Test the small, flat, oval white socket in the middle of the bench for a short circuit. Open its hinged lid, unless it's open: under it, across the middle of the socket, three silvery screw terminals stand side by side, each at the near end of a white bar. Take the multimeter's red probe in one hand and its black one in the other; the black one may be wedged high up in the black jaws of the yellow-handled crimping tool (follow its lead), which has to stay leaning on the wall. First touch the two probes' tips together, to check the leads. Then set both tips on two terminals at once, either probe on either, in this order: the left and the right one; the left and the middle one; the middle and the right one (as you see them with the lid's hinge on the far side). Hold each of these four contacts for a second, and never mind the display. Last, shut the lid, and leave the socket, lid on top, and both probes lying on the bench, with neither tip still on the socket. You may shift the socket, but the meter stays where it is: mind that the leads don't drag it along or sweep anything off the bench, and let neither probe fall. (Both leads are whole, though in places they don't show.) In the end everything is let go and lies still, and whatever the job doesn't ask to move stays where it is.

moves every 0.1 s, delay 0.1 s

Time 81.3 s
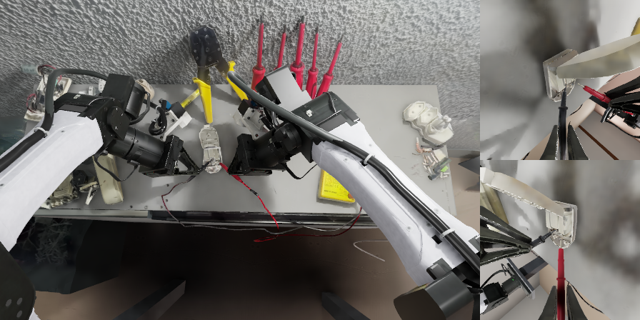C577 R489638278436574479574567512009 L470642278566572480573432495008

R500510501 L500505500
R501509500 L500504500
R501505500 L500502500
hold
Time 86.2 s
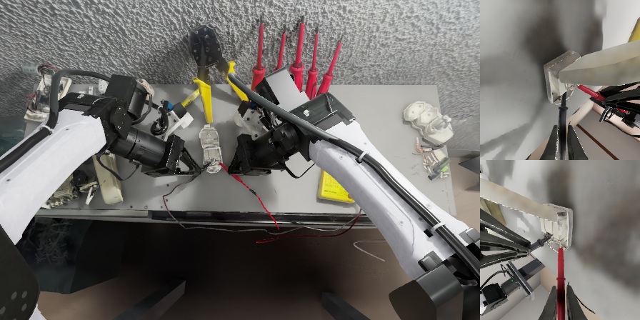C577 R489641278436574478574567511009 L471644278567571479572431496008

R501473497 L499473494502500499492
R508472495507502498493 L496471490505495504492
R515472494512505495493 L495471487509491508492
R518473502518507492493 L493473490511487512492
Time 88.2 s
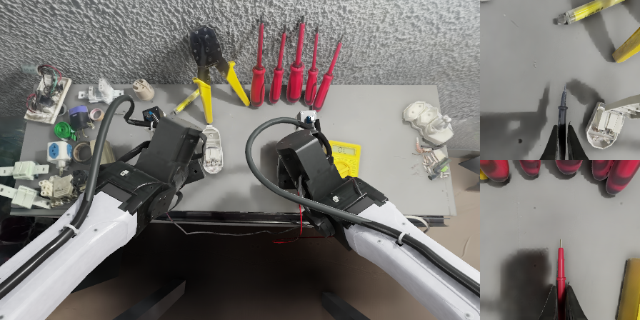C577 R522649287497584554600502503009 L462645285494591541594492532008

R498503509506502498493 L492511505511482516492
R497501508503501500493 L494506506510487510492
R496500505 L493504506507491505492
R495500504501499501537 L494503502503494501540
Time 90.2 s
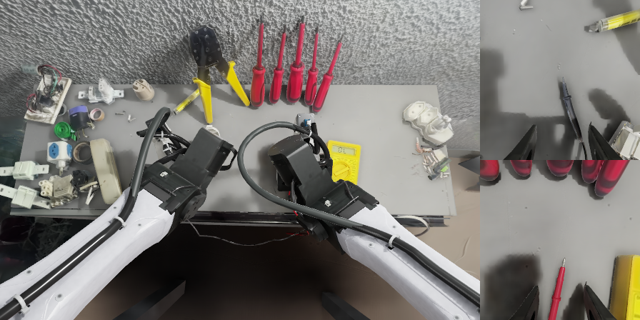C577 R523648287504583556600494502044 L459647284470585543588506547052

R493467508506500504500 L504478507506500498500
R493468508506500504500 L504478507506500498500
R494468508506500504500 L504478507506500498500
R495473506506500504500 L504481507505500499500
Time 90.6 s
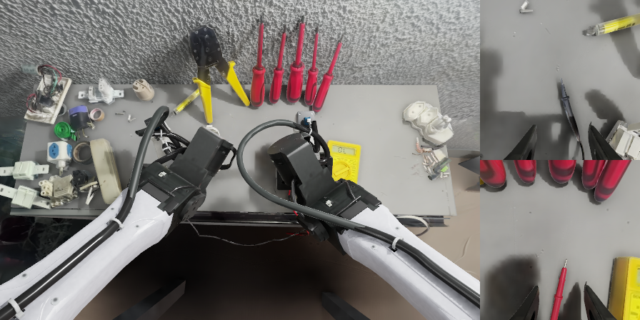C577 R522645288503582557600495502044 L460645284471585545588505548052

R497483503503500503500 L502488505503500500500
R499494501 L500495502
hold
R500502499
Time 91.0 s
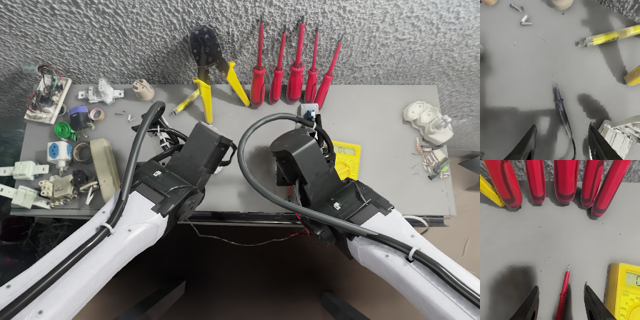C577 R521639289500579561600498502044 L460642286472584547588502548052

hold
hold
hold
hold
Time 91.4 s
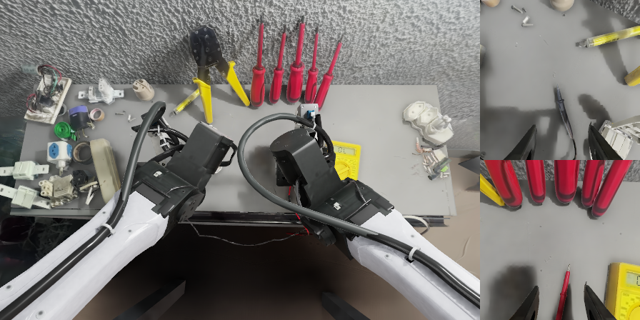C577 R521640289500580561600498502044 L460642286472583547588503548052

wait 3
R493501498502500500518 L501501503501507497460
R485501497504500500518 L501501506502514495460
R479502495505500499508 L500505504500520494470
R479503496506501499500 L496513499496523496487
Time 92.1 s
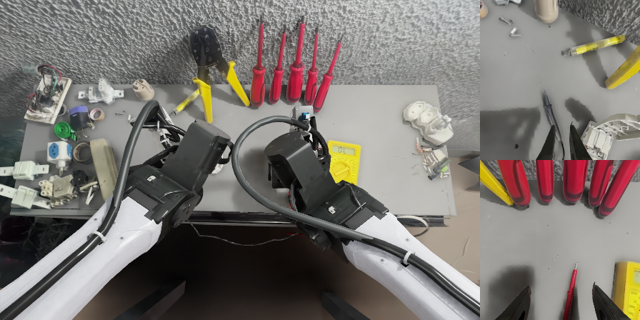C577 R516639287498578562600500504061 L463638290482580557592493540001

R482505498506502498500 L498518498495525496500
R484508499506502498500 L501518497495527495500
R484510499506502497500 L502517497495527494500
R483511498506502497500 L504515497496528494500
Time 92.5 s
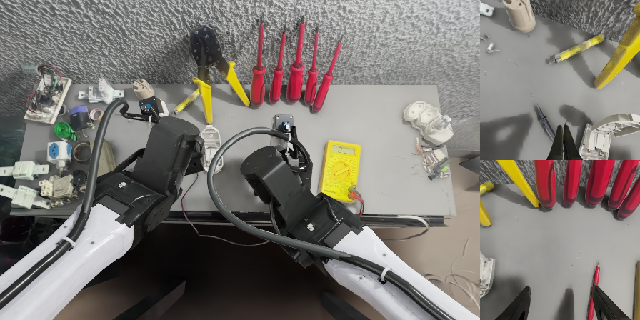C577 R509637286495574567600501506061 L462639293497580560597488522000

R483511498506502497500 L505515496496528493500
R483510499506502497500 L506515496497529493500
R483510500506503497500 L507514496498529492500
R483510500506503497500 L509514495498529492500
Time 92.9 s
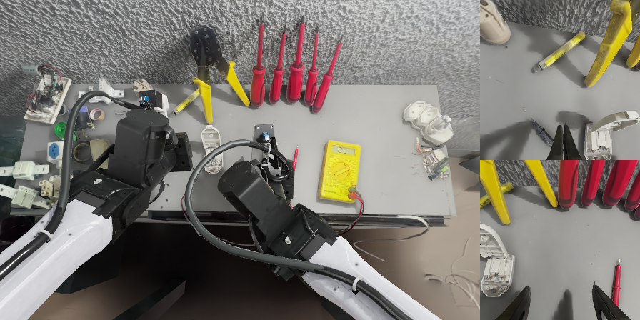C577 R501638284494570571600501507061 L462639296516579559598482499000

R482510499506503497500 L509516494497530492500
R483510499507503497500 L509518495497530491500
R483509499507503497500 L510518497498530491500
R484510499507502497500 L512515500500529490500
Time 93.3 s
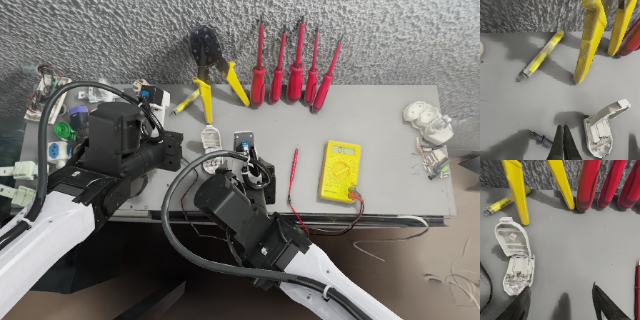C577 R493638282493566575600501508061 L462640296535577553594475475000

R483510499507502497500 L513508503501529489500
R483511499506503497500 L512507503501529488500
R483511499506503497500 L511508503501529488500
R484511499506503497500 L511508501501529488500
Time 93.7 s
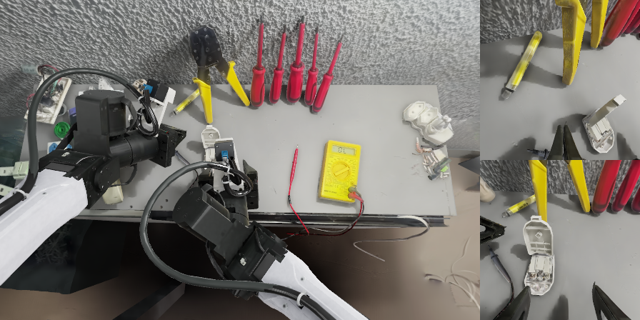C577 R485638281492561579600500509061 L463641299552574543583468454000

R492510500505503497500 L510507499501522490500
R494510501505503497500 L509505499503520490500
R494510502505503497500 L508505498502518490500
R493511501504503497500 L505507499501517491500
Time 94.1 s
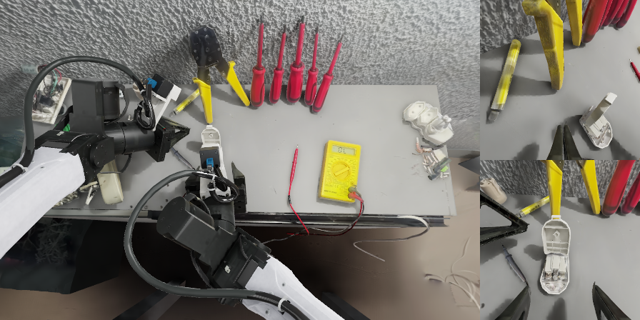C577 R480638280492558581600500509061 L465641300564569532570464438000

R494512500504502497500 L504508499500515491500
R498512501503502497500 L505508501501518490500
R502512502502503497500 L505508502501521488500
R504512503501503497500 L505508504503524487500
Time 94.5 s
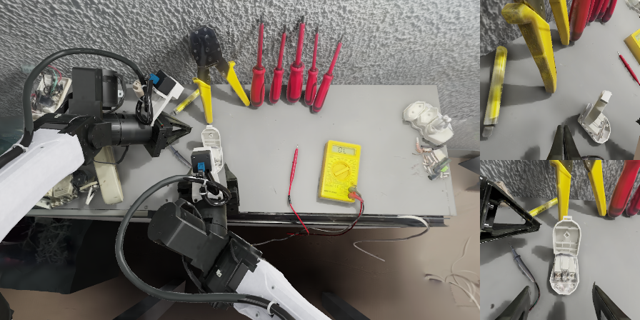C577 R477638279492555583600500510061 L466641301571567521558460429000

R504512502501502497500 L505506505505525486500
R504513502501502497500 L505504504506519487500
R504513502501502496500 L504503503507512489500
R504512501501502497500 L502503500504506491500
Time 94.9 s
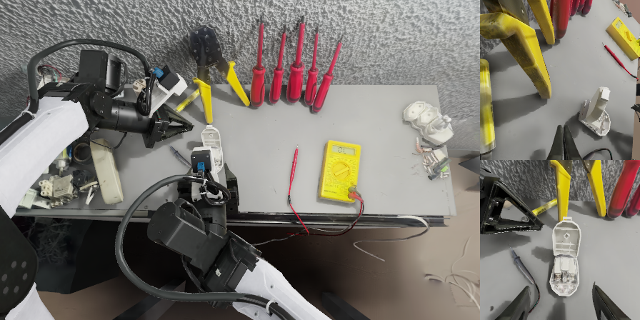C577 R477638280493555583600500509061 L467642303578562507540458419000

R503506501 L501505499501503492500
L500507498499502493500
L500508498498501493500
L500507499498501495500
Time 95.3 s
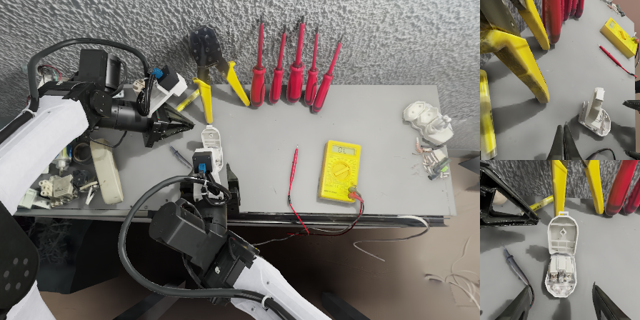C577 R478640280495554584600498507061 L467642303581558506535459416000

L501504499498500496500
hold
hold
hold
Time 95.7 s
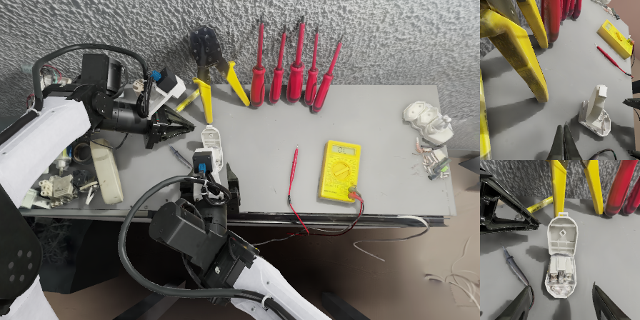C577 R478640280495554584600498507061 L467643302583555504533457416000

hold
hold
hold
hold
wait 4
